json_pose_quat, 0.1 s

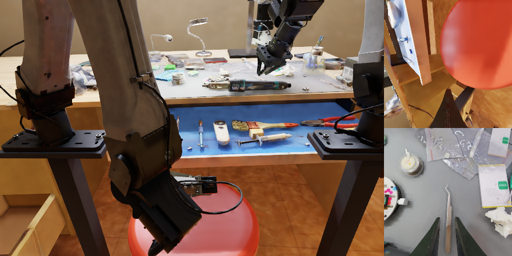R 416 -185 34, 47 25 -85, 45 -89 -1, 28. L -32 97 -85, 70 -4 -71, -71 -6 -70, 0. Camera -414 1 270, 88 7 -48, 6 -100 -3
{"right": {"position": [0.416, -0.185, 0.034], "rotation": [0.069, -0.936, -0.222, -0.266], "gripper": 0.028}, "left": {"position": [-0.032, 0.097, -0.085], "rotation": [0.246, -0.670, 0.638, -0.288], "gripper": 0.000}}

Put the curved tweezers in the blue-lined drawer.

{"right": {"position": [0.414, -0.188, 0.021], "rotation": [0.057, -0.942, -0.213, -0.253], "gripper": 0.027}, "left": {"rotation": [0.246, -0.671, 0.638, -0.288]}}
